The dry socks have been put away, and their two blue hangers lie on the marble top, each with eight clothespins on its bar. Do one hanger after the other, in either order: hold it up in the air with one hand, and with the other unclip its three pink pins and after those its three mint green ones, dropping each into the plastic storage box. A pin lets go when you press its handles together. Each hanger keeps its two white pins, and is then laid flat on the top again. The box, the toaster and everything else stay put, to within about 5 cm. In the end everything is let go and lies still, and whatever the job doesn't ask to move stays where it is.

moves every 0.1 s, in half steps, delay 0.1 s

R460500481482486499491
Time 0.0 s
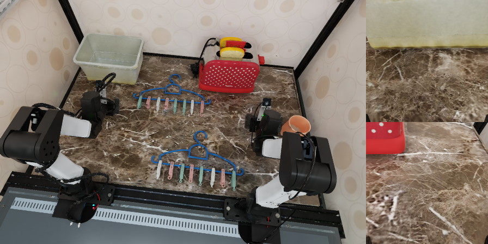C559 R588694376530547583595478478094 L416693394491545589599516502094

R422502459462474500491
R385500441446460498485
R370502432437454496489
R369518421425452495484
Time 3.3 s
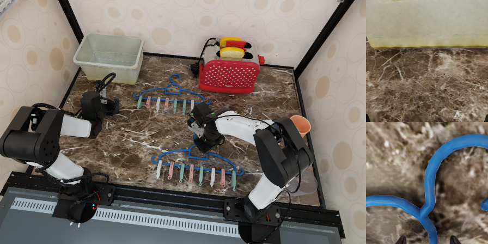C559 R525708342494600505577501564037 L416693394491545589599516502094

R498512495
R499510494
R500510491
R500510491
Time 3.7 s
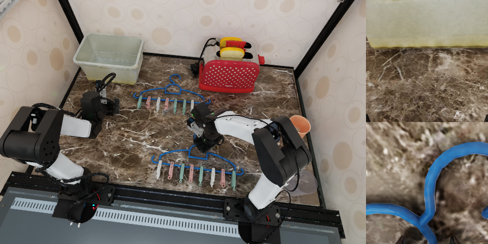C559 R524709343494600506577501564037 L416693394491545589599516502094

R501508493
R501508493
R501508493
R501508493
R501508493
R501508493
R501508493
R501508493500498500463
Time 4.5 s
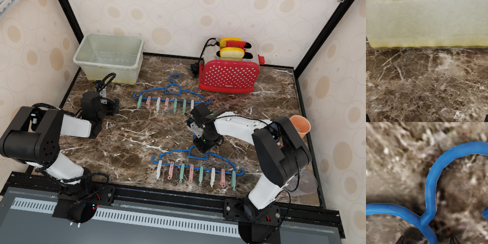C559 R524709343494600507576500565037 L416693394491545589599516502094

R501508493500498500463
R503508492497500499485
R505508491497500499495
R505508491497500499495
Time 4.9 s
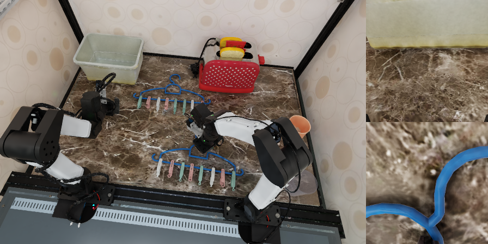C559 R524709343493599508576500565006 L416693394491545589599516502094

R505508491497500499495
R498470505
R491430519
R471398548
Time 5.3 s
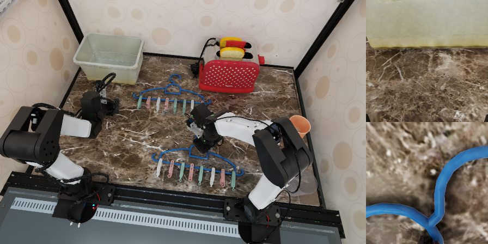C559 R524708343494600508576500565006 L416693394491545589599516502094

R456376573
R448392579494508507495
R452410573486514513495
R448436570476528529495 L503460507492512493500
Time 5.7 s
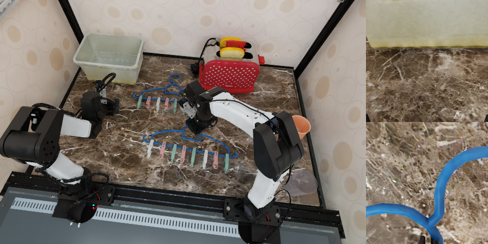C559 R514692357490599512577501564006 L416693394491545589599516502094

R442450575469540543495 L505420515486524484500
R431456584469552558495 L508368527480538476495
R416454591471556566495 L518342529476550471495
R399452592477560574495 L529372511463556473495
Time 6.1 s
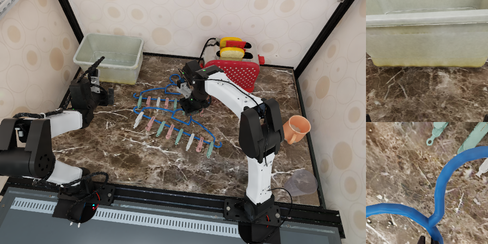C559 R505687372472596504585523547006 L414676400501546589599508494091

R387448600483562578495 L538412491453558473500
R381448605492566583495 L540442477451556474500
R375442616501568583495 L538452478451552474500
R371440623510570584495 L535454475455548474500
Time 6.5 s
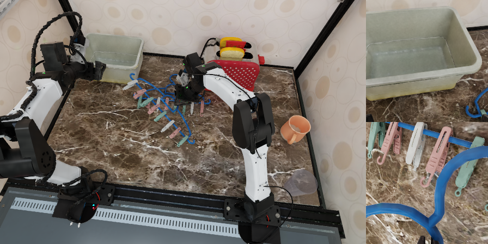C559 R491686385446583509584553515006 L415653406526553580596496471088

R368444624514570584495 L533446476462544475500
R364444626519572584495 L530444475468540477500
R368438631523574584495 L527446477470536478500
R391428627526570576495 L523470474476526482500
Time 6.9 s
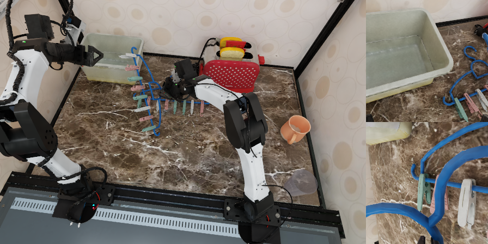C559 R473687398429563532563577489006 L417641408545560566588483456088

R414416619527564569495 L519492469481518487500
R451410595526548552495 L515508467484512490500
R478398576526532539495 L511504480492508493500
R495396557524520529495 L506496489498506495500
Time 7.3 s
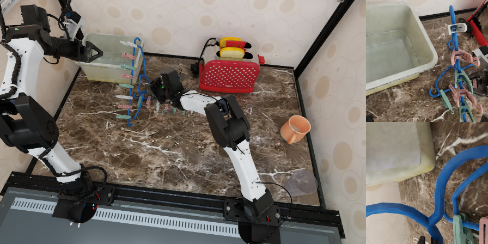C559 R460691408428547552541588477006 L419639406552563558584475451088

R497402547523514522495 L504494494500504496500
R498414538521510517495 L502494495
R499422536522508514495 L504494498
R500432529518506511495 L502496499
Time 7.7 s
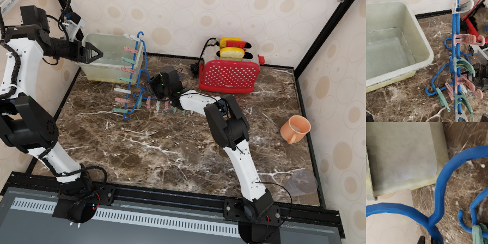C559 R459686411428540557534592479006 L419639405554562556583473450088

R500452520514504507495 L501496502
R502476508506502504495
R501486502
R502494499
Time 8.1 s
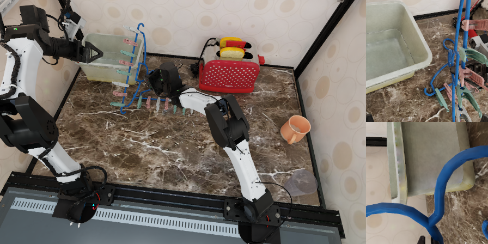C559 R458679414428533561530594484006 L419639405555562556582473450088

R501494497
R501494497
R501496497
R501496497
R501496497
R501496497
R501496497
R501496497
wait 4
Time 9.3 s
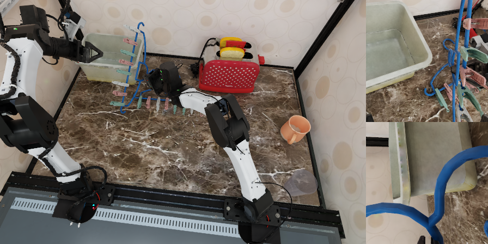C559 R458678414428532561529594485006 L419639405555562556582473450088

R499506498
R499508498
R499508498
R502508499 L533484514497502499500
R502508499 L563466526496502500500
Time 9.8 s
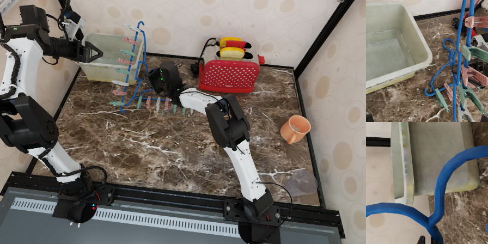C559 R458678414428532561529594485006 L419638405555562557582473450088

R499508498 L594450536494502501500
R500508500 L611448535489502501500
R500506500 L591462526485498500500
R500506500 L568480519482494499500
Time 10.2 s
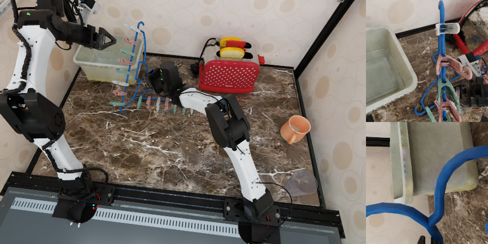C559 R458678414428532561529594485006 L435628413557560556580475445088

R500504500 L532506503480492500500
R500504500 L510516493483492501500
R500504500 L497518488486492502500
L498512490490496502500
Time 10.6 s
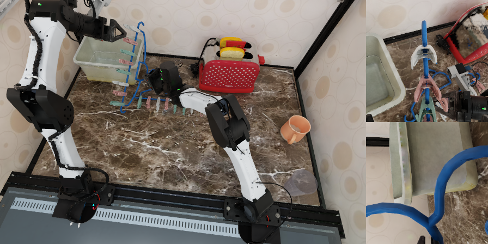C559 R458678414428533561530594485006 L441626415557562554580473447088

L497508493494496501500
L498506495
R500504500 L498506495
L499506494
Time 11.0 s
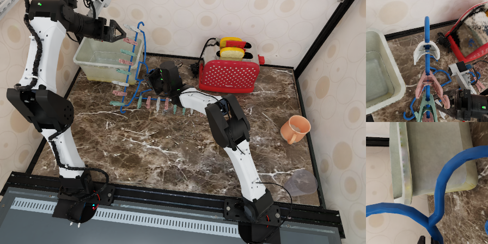C559 R458678414428533561530594485006 L441626415556563553581472449088

L500506496
L500504496
L500498496
L500494496
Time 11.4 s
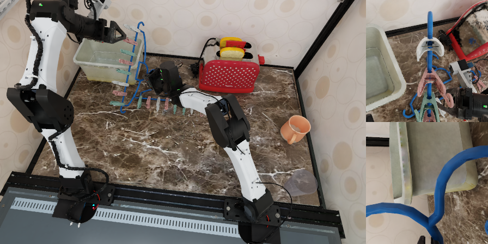C559 R458678414428533561530594485006 L441628415555565552582471450088

L500492496
L500490496
L500490496
L517512508502502499500
L532536518499502498500
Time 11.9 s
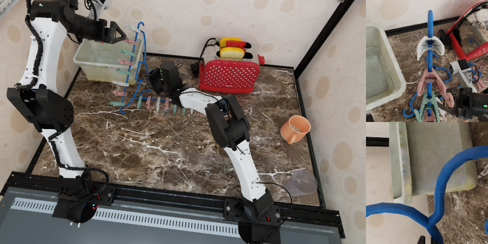C559 R458678414428533561530594485006 L441628415555565552582471450088

L543550531
L548550542
L534532541508500498500
L523524540508498498500
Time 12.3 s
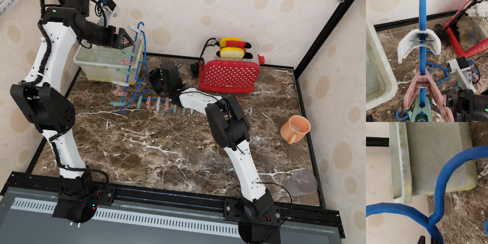C559 R458678414428533561530594485006 L447636416557566549580469450088

L513518534506498499500
L508512527
L507512521502498499466
L506514519500500500466
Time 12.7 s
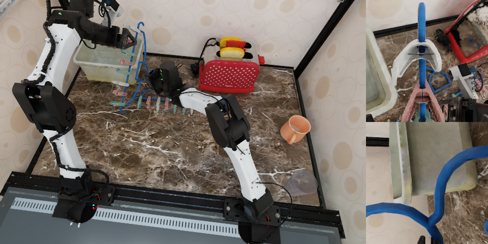C559 R458678414428533561530594485006 L448637418557565551581470449088

L506516517500500500482
L506516517
L505516515
L503516512
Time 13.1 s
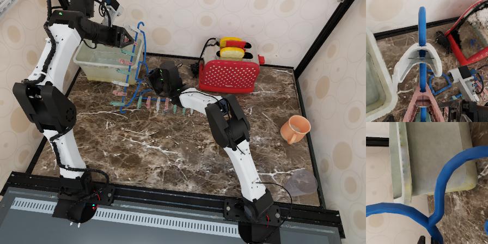C559 R458678414428533561530594485006 L449637419557564552581470449055

L502510508498500501460
L501502502500500500460
L500496500500500500464
L502494499502500499483
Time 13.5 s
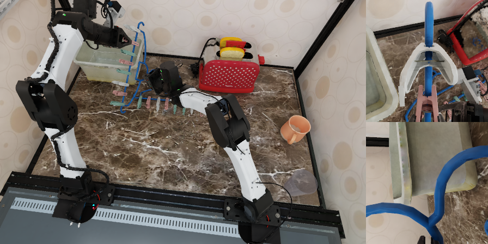C559 R458678414428533561530594485006 L449639421556565551581470450015

L502494499502500499489
L502494499502500499489
L499494498502500499489
L499494498
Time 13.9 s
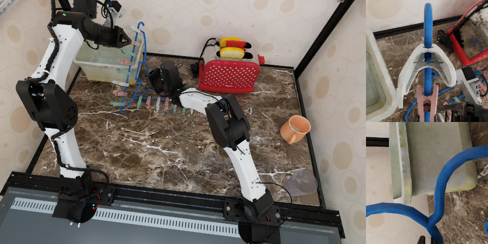C559 R458678414428533561530594485006 L449639421556565552581470450012

L499494498
L499496498
L499496498
L499496498
L498496496
L498498496
L500498496
L500498496
L498494496
L498494496
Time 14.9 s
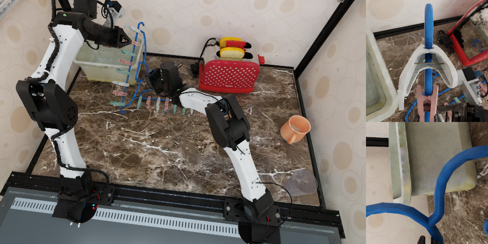C559 R458678414428533561530594484006 L449639421556565552581470450012

L498494496
L500494496
L501496497
hold
hold
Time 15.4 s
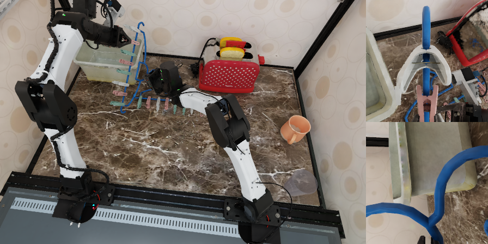C559 R458678414428533561530594484006 L449638421556564552581470449012

L480476485
L459448468
L430428462501500502490
L403414465504500505490
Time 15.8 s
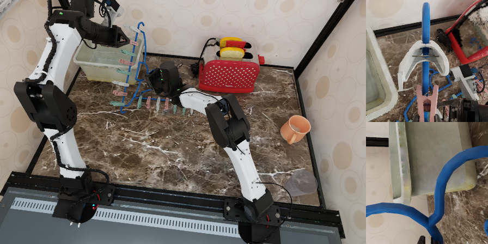C559 R458678414428533561530594484006 L447636419556565552581469450012

L391470506508496512490
L394540546506496519490
L420628589497496523490
L438664619498494525490
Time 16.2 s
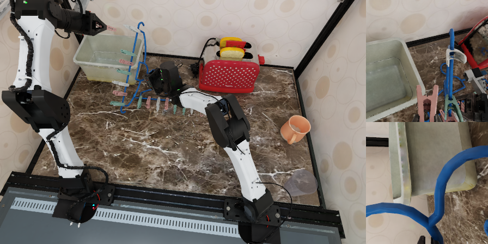C559 R458678414428533561530594484006 L429624419551561561585478452012

L448668636506490528490
L449654642516488530490
L451624634522488529490
L455608624523490527490
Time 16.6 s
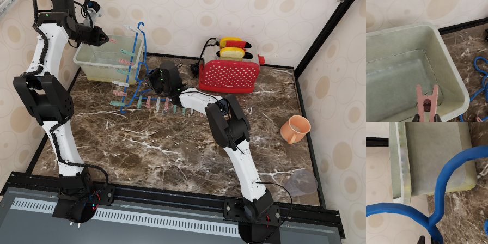C559 R458678414428533561530594484006 L423649435541567561588486455012

L467572587518492520490
L477548556511494515490
L486528533506496508490
L488524523503498507490
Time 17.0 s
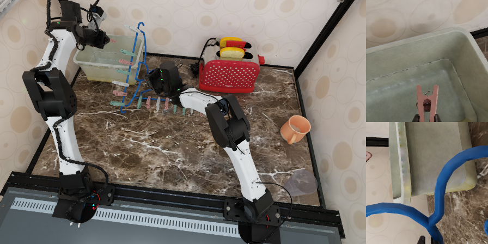C559 R458678414428533561530594484006 L419657446534565568591496458012

L490528518
L492530517
L493530514
L495524509
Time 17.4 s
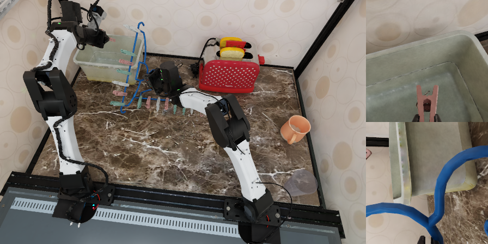C559 R458678414428533561530594485006 L418659447532565569591499458012

L498506505
L499490503
L501486502
L500488500
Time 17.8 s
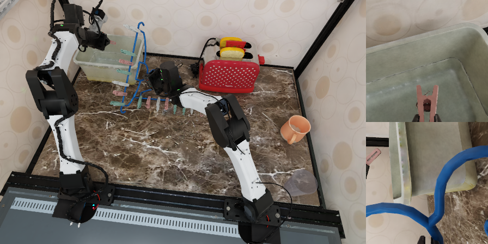C559 R458678414428533561530594485006 L417662448531566568591499459012

L500492500
L500494500
L502496499
hold
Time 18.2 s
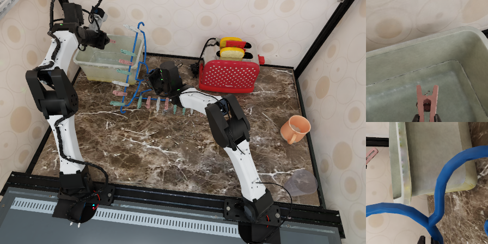C559 R458678414428533561530594485006 L417661449531565569591500459012

hold
hold
L501498497499500498540
L501496497499500498540
L503476463495504494540
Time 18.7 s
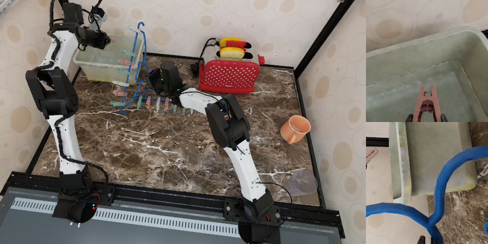C559 R458678414428533561530594485006 L417661449531565569591500459036

L508454430492508486534
L514428390486512478528
L512400363484514474512
L515386350485516472500
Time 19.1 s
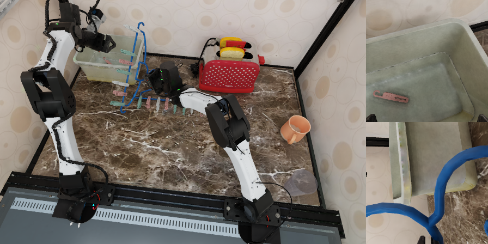C559 R458678414428533561530594485006 L418659443536567565590494457083

L520396341481518469500
L539430339477518469500
L554454339473518470500
L576490359477514478500
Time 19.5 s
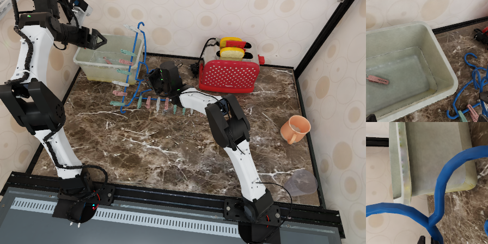C559 R458678414428533561530594485006 L420638420548564560585481451083

L590506384482510484500
L591520410488506488500
L585518437496504491500
L547510468
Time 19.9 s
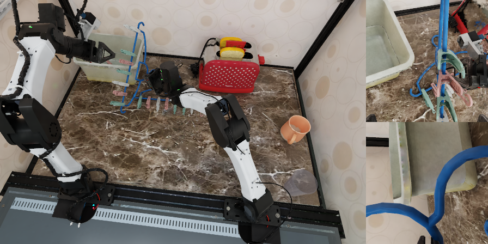C559 R458678414428533561530594485006 L433640402556565551580471448083

L517500488501494497500
L500494500502494499500
L498496496
L499498494
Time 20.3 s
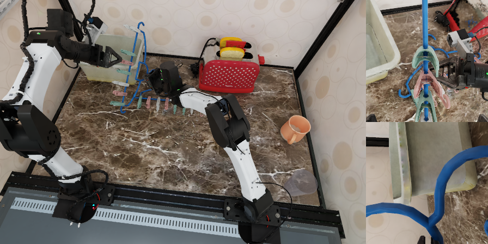C559 R458678414428533561530594485006 L437641400557564551580470448083

L499498494
L499498494
L499498494
L499500494
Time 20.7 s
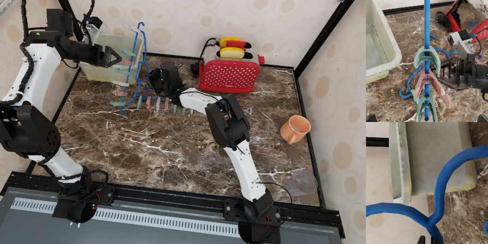C559 R458678414428533561530594485006 L437640400557564551581470449083

hold
hold
hold
hold
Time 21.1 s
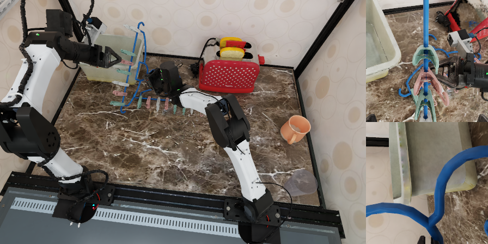C559 R458678414428533561530594485006 L437640399557564552581470449083

hold
L514520511
L527540525
L537554534
L542554540
L532546540
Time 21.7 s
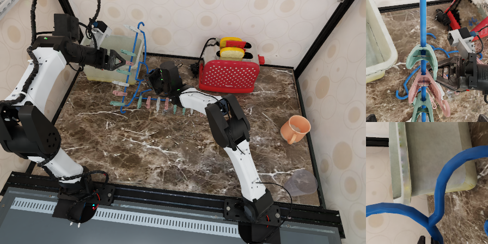C559 R458678414428533561530594485006 L441645401557564551580469449083

L522542538
L511530530
L507520521
L505518515500500500471
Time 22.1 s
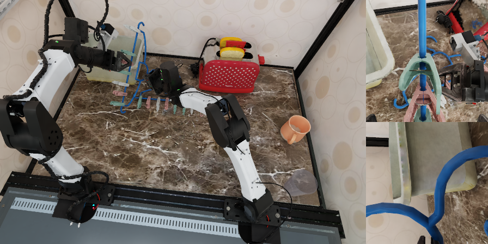C559 R458678414428533561530594485006 L444649404557564552581470449083

L503518512497500499471
L504520509496500500484
L504518509
L503516507
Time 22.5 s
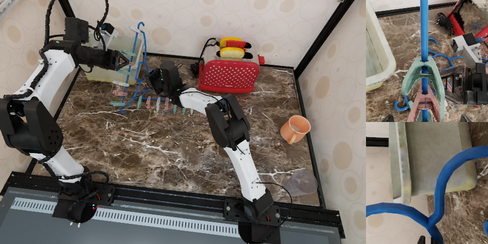C559 R458678414428533561530594485006 L444649405557563553581470449055

L502512505
L502502504500500500460
L501496502503500501460
L500496500502500499464
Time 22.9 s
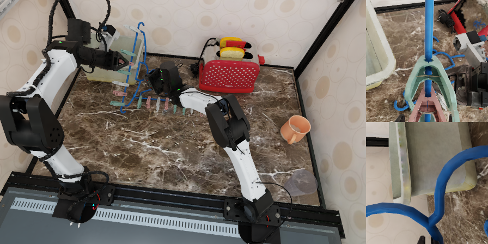C559 R458678414428533561530594485006 L444651406557564551581469450027

L500498500500500500483
L500498500500500500489
L500498500500500500489
L500498500500500500489
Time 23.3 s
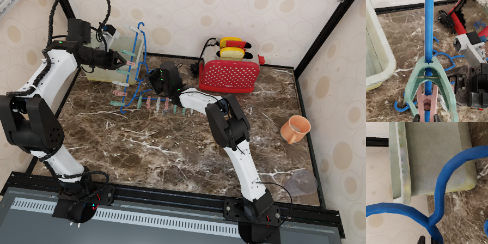C559 R458678414428533561530594485006 L444651406556564552581470450012

L479470483
L458442466
L426422463503500503490
L398410465507500506490
L392450510512498512490
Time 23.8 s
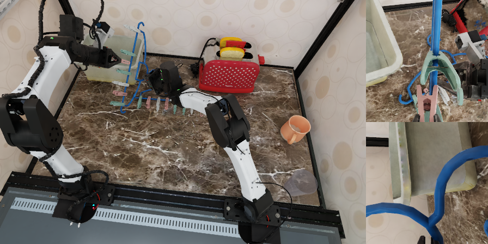C559 R458678414428533561530594485006 L437646405555565552582470452012

L402500551515498518490
L436552600512498521490
L457584636511496524490
L469578657516492526490
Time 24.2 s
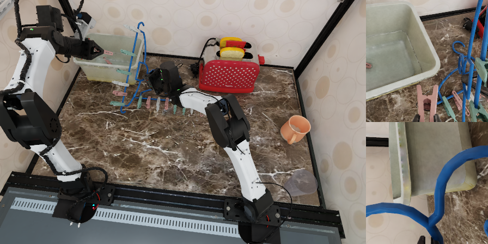C559 R458678414428533561530594485006 L423643411549565558586478453012

L469558664524488529490
L478532649528490527490
L480520630526490523490
L481504583519494518490
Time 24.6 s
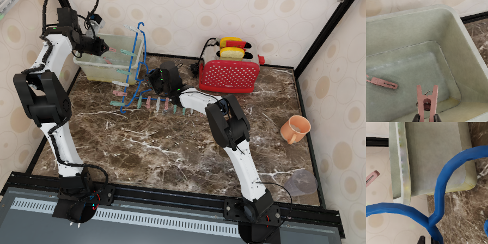C559 R458678414428533561530594485006 L419661437537568563590491457012

L483492545514496511490
L490484518510498507490
L493482510509500505490
L495482509508500503490
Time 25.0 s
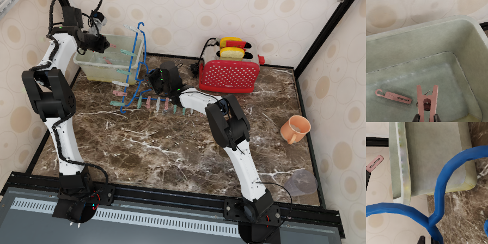C559 R458678414428533561530594485006 L418663444533567567591496459012

L496484506506500504490
L496486506505500502490
L497486503
L499490503
